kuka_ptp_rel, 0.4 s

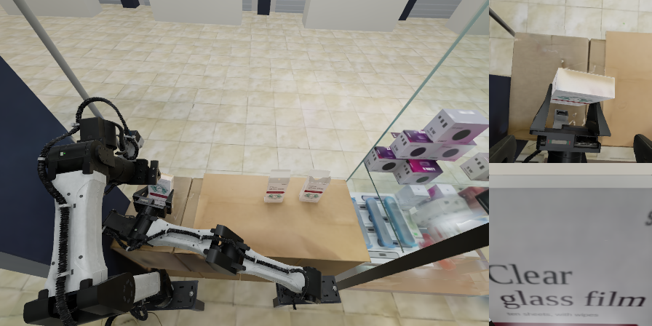R joints 75 160 153 -45 81 -117, 312 275 164, 98 -16 -13, 19 96 20, 81. L joints 12 78 98 -83 7 11, 281 279 305, 47 -2 -88, -3 -100 1, 94. Camera -73 -13 803, 62 -3 -78, -3 -100 1

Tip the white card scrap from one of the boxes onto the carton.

R: PTP_REL {A1 -0.02, A2 0.10, A3 0.39, A4 -0.41, A5 -0.28, A6 0.26}
R: GRIP(79.2)
